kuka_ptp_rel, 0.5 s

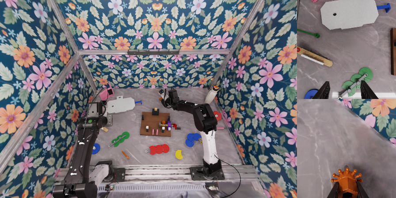R joints 20 130 89 5 -8 -23, 560 -70 53, 68 42 -60, 64 -74 21, 23. L joints 4 59 61 -56 2 2, 270 315 212, 57 1 -82, 1 -100 0, 45. Camera -119 62 883, 64 -1 -77, -1 -100 0

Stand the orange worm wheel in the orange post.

R: PTP_REL {A1 2.78, A2 -15.35, A3 0.40, A4 -31.20, A5 0.66, A6 -11.79}
R: GRIP(9.3)
L: GRIP(45.3)
